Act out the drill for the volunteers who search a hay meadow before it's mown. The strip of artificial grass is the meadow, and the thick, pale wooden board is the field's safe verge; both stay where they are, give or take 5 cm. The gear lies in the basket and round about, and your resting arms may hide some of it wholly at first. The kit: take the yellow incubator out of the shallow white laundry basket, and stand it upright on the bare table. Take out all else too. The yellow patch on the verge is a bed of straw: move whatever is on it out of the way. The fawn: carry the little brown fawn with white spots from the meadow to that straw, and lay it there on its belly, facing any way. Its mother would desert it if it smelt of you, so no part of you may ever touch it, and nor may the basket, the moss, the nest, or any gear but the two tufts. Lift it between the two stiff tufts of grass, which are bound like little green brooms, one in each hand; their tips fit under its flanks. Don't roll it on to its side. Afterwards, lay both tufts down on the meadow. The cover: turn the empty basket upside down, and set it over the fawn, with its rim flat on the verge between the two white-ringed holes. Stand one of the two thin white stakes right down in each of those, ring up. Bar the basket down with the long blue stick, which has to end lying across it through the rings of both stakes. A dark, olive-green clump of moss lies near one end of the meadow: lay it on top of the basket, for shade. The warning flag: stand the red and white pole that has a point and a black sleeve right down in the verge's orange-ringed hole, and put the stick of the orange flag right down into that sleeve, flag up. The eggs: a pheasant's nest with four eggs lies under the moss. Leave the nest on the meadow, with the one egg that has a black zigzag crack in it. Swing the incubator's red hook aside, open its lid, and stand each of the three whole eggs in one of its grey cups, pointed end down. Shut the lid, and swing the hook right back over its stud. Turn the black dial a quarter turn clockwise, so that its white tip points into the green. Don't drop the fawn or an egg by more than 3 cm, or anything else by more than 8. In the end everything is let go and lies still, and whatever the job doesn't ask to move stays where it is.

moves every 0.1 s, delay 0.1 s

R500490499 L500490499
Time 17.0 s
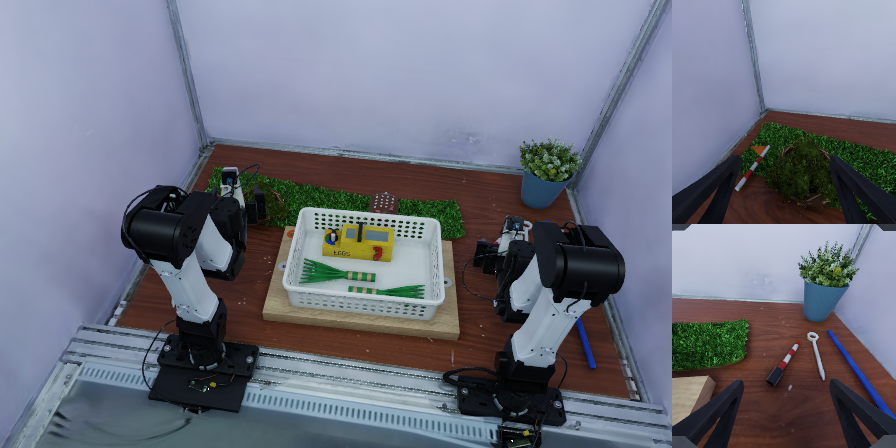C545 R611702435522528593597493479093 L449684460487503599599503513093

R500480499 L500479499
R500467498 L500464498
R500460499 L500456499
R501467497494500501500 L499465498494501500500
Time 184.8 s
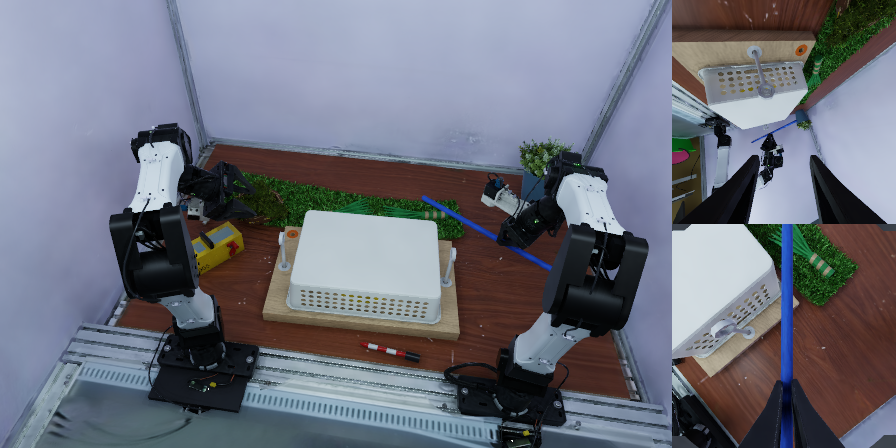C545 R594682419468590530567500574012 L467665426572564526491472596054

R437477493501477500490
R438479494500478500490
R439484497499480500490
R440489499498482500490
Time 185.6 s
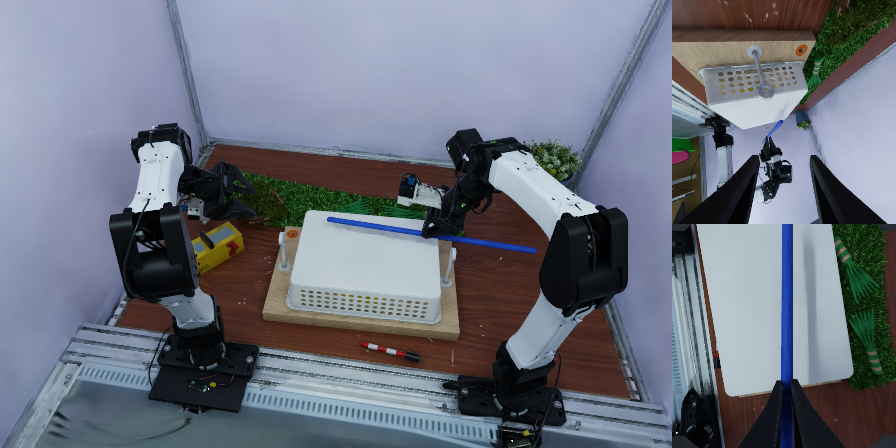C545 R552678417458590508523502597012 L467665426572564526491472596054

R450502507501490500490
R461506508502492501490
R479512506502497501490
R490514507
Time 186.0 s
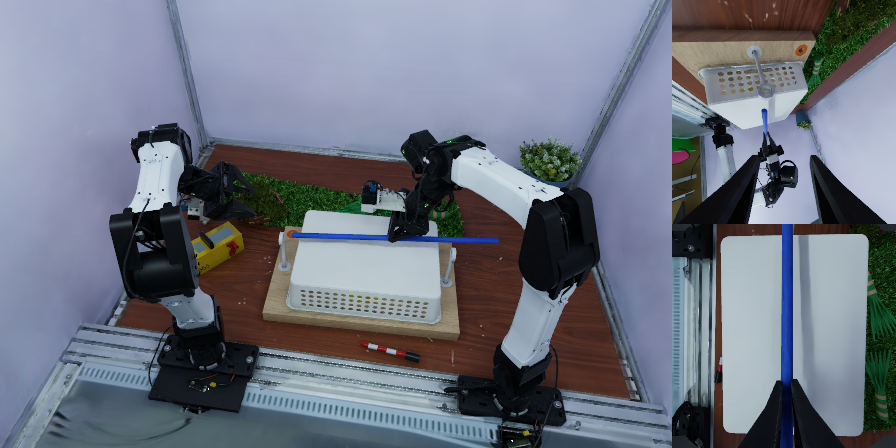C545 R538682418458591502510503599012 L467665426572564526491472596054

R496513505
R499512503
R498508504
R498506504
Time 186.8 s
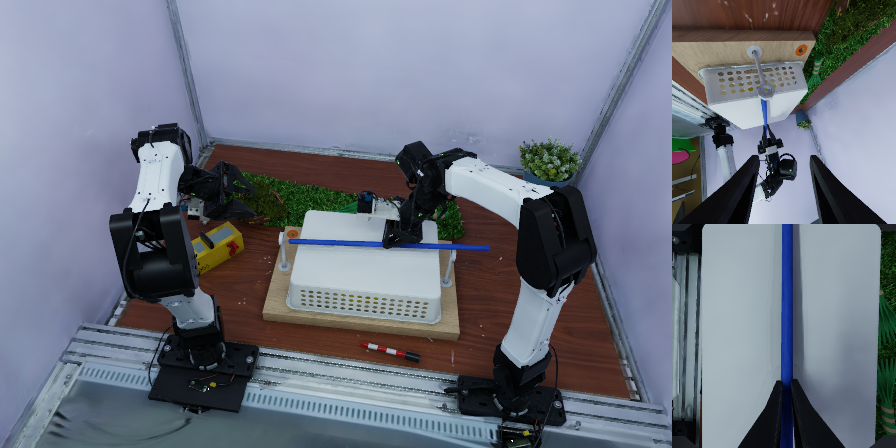C545 R537687419457590504510501599012 L467665426572564526491472596054

hold
hold
hold
R498499500
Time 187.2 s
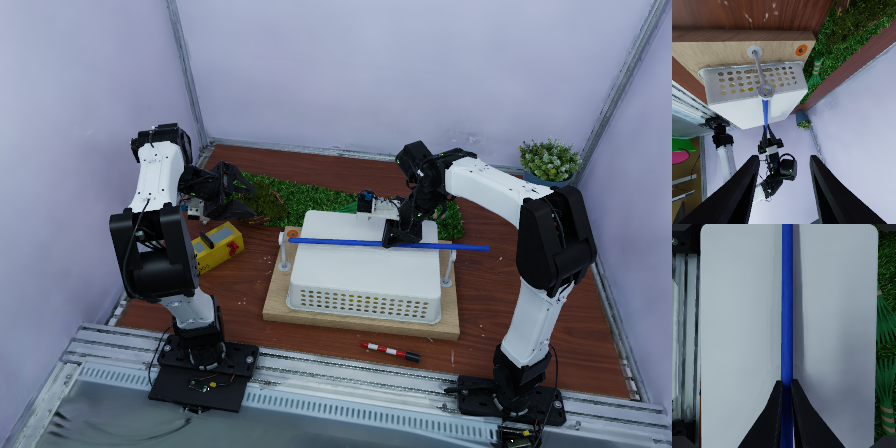C545 R537687419457590504511501599012 L467665426572564526491472596054

R496499501
R494499501
R492499502
R493499502
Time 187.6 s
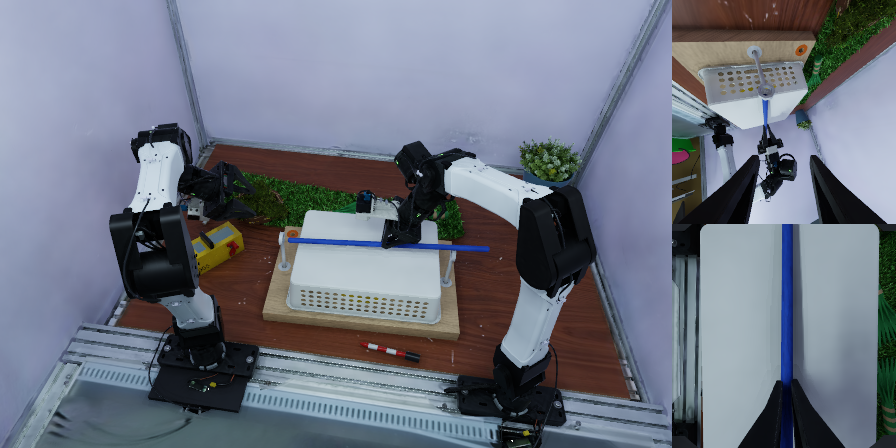C545 R536688419457590504512501599012 L467665426572564526491472596054

R495498503
R496496504
R497496504
R497496504
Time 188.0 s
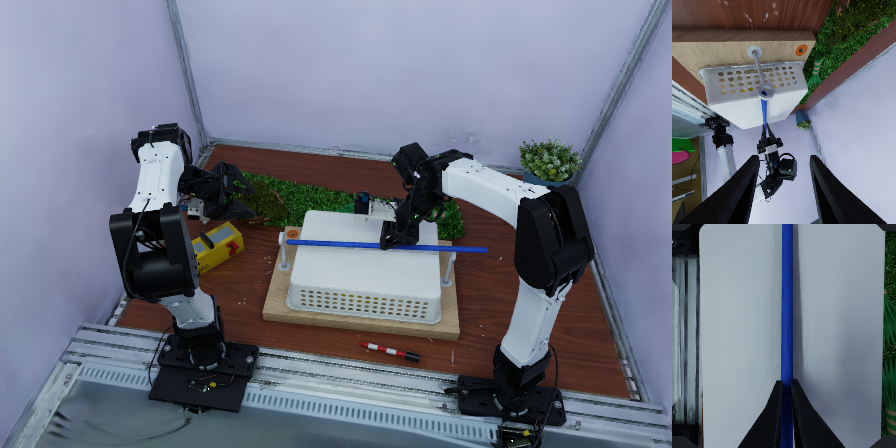C545 R535688419458591503512502599012 L467665426572564526491472596054

R497496504
R497496503
R499498501
hold
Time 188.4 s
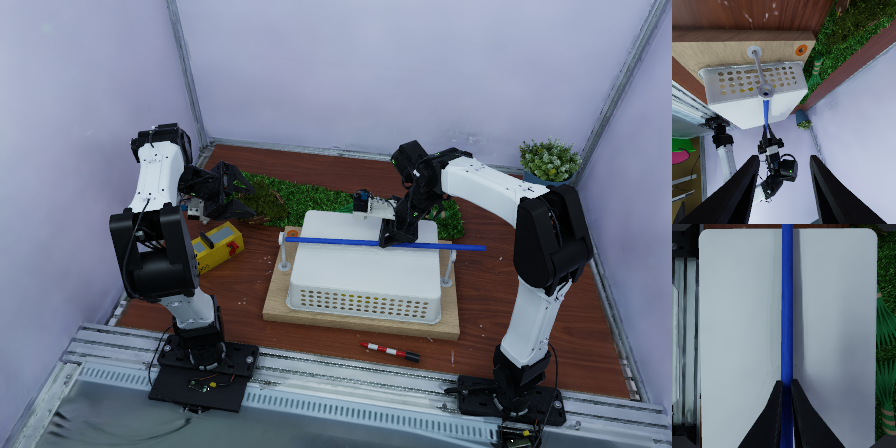C545 R535687420457590504512501599012 L467665426572564526491472596054

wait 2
R498500500
R496501500
R493501501
R492501502
R492500503
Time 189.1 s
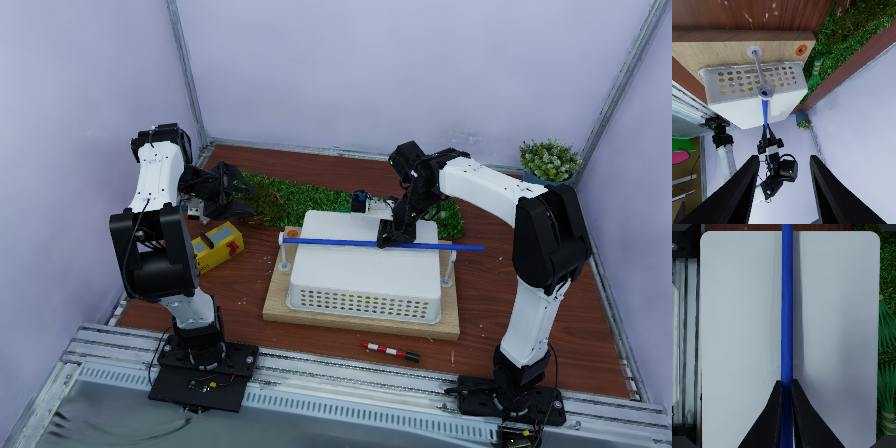C545 R533688419457590504511501599012 L467665426572564526491472596054

R493500503
R495499502
R497499502
R499499502
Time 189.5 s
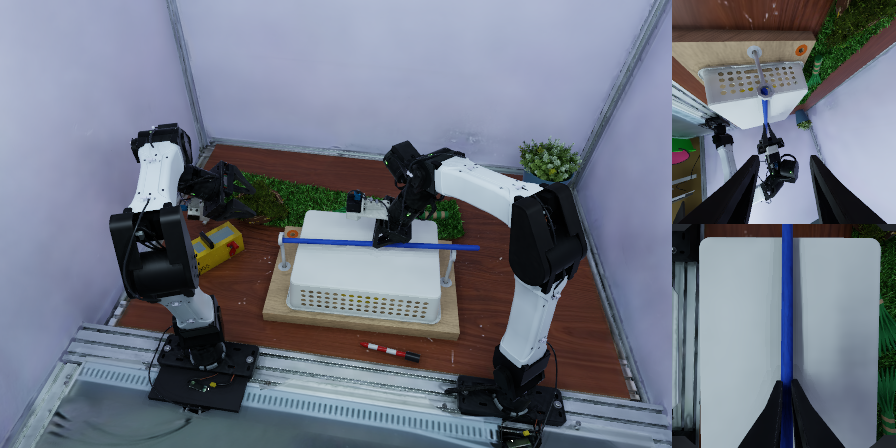C545 R531688420457590504511501599012 L467665426572564526491472596054

hold
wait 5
R494500501
R488501502500501499490
R482502502
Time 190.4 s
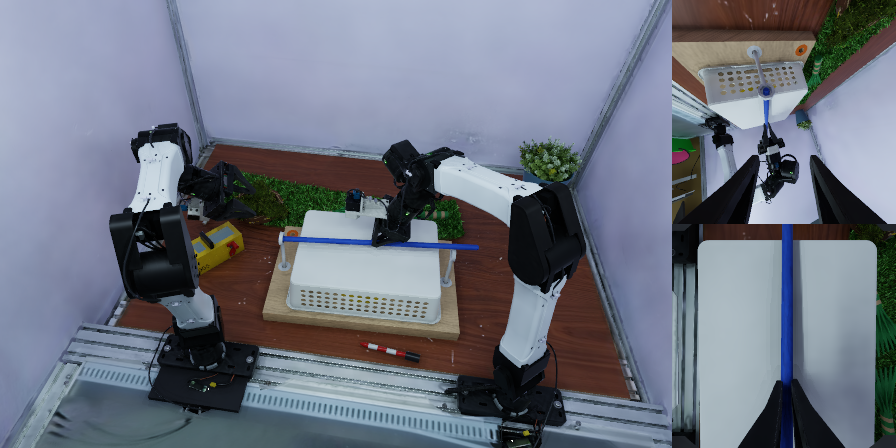C545 R530688421457590504512501599012 L467665426572564526491472596054

R479502502
R479502503
R480502504
R487501503
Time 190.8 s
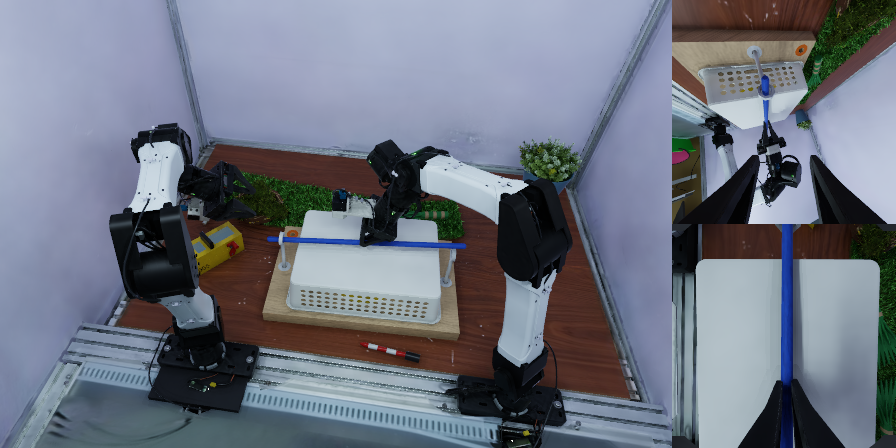C545 R523688421458591504511501599012 L467665426572564526491472596054

R488501502
R489501502
R487501502
R491502500
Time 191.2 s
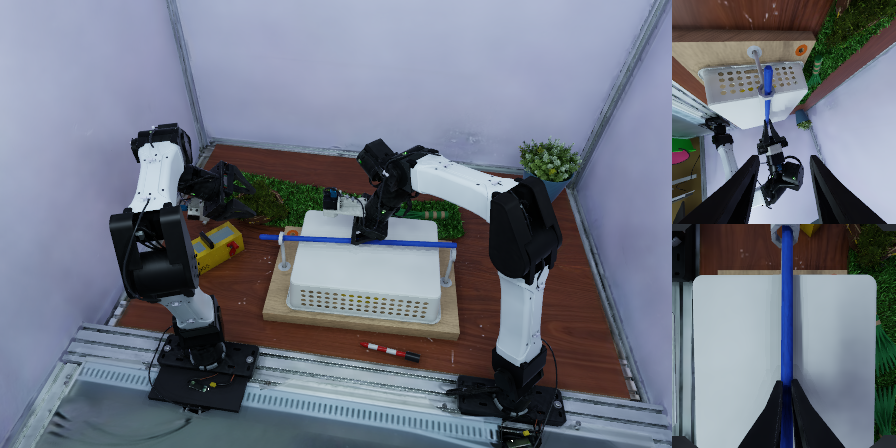C545 R519689422458591505512501599012 L467665426572564526491472596054

R494503500501501501490
R495504500501501503490
R495506501501501504490
R497509498500500505490
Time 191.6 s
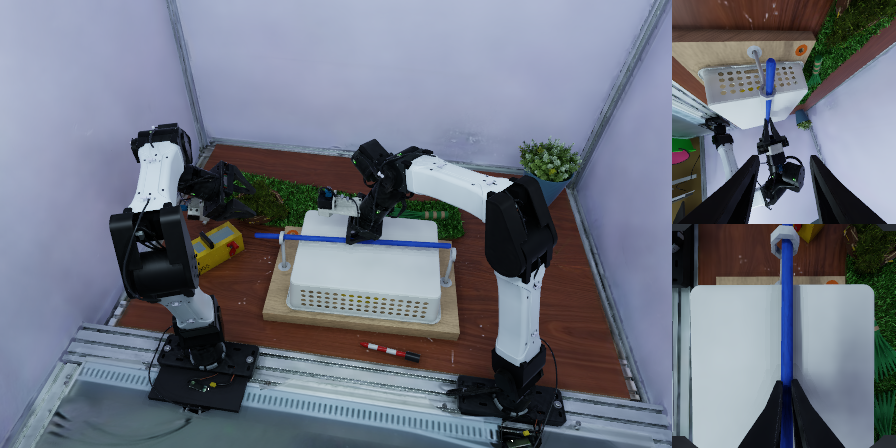C545 R517689423456590506512500599012 L467665426572564526491472596054

R497508498500500506490
R498507498500500506490
R500503497501500504490
R503501496
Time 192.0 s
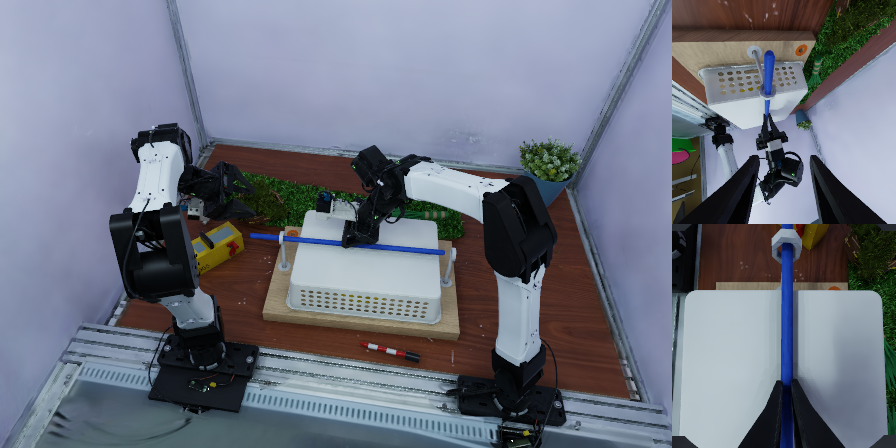C545 R514692423451587506511500599012 L467665426572564526491472596054

R505499496
R506499495
R506499495
R506499495
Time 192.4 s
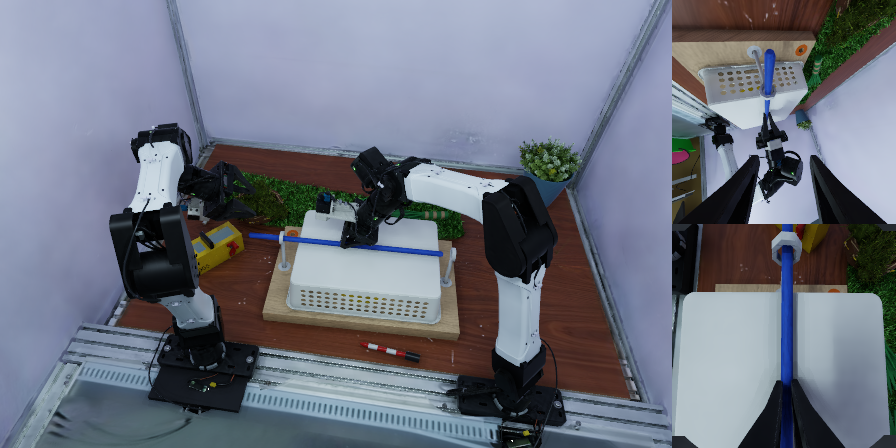C545 R514692423451587506511499599012 L467665426572564526491472596054

R505499496
R504498497
R503499499
R502499499
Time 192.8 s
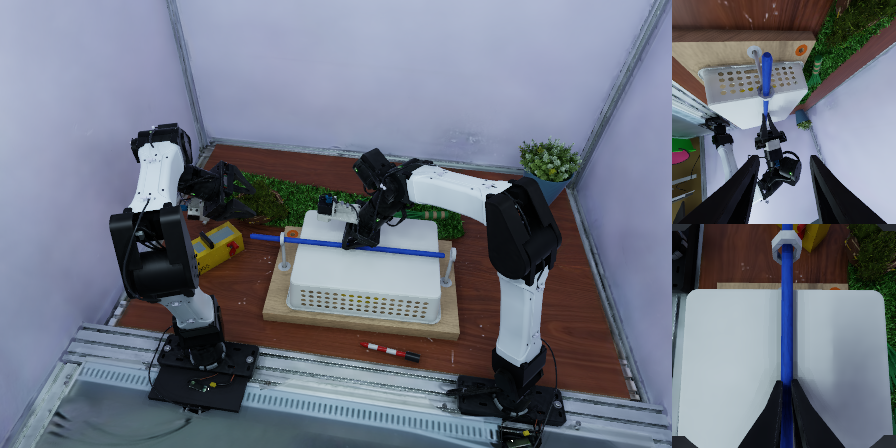C545 R515692422451587506512499599012 L467665426572564526491472596054

R502499499
hold
hold
hold
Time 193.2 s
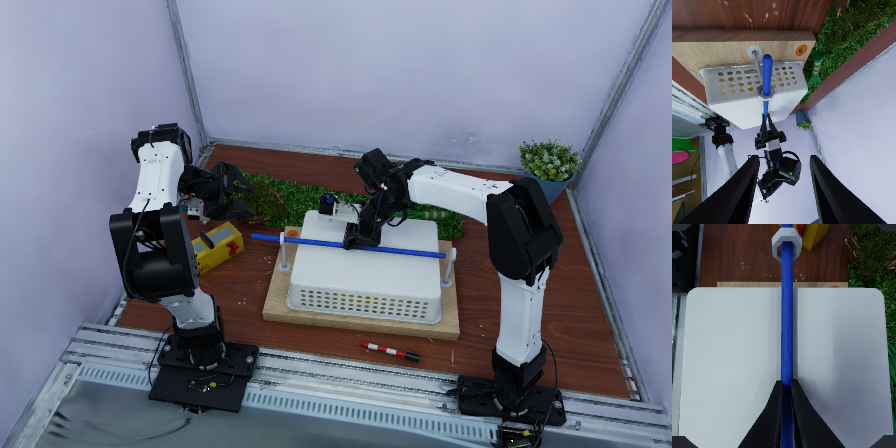C545 R515692422451587506512500599012 L467665426572564526491472596054

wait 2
R501499500
R503498500
R504498499
R504498499499500500490
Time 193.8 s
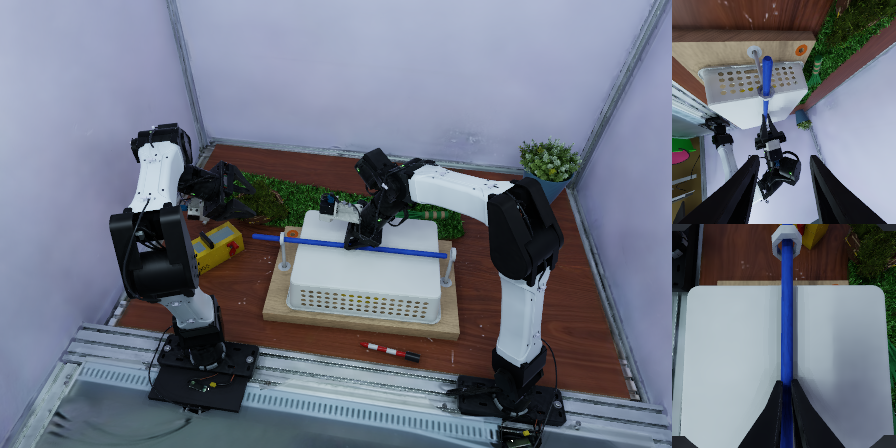C545 R516692422451587506513500599012 L467665426572564526491472596054

R502498499
hold
hold
R499498500
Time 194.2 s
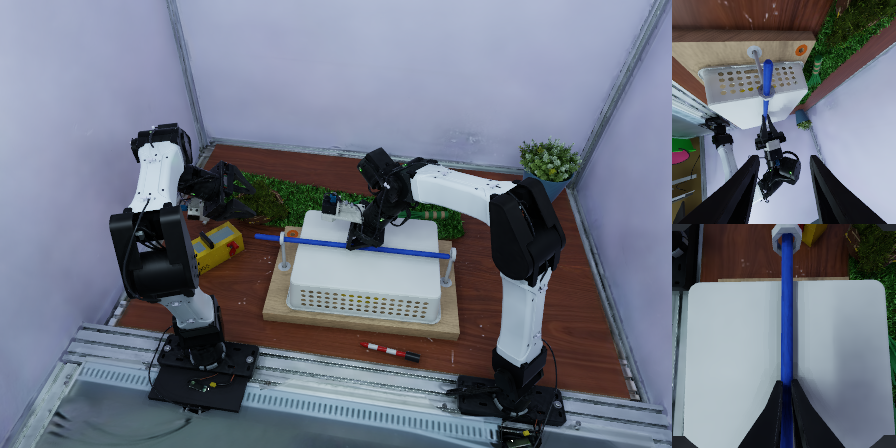C545 R517692421451587505513502599012 L467665426572564526491472596054

R499498501
R499498501
R499498501
R499498501
R499498501
R499498502
R499498502
R499498502
R498499502
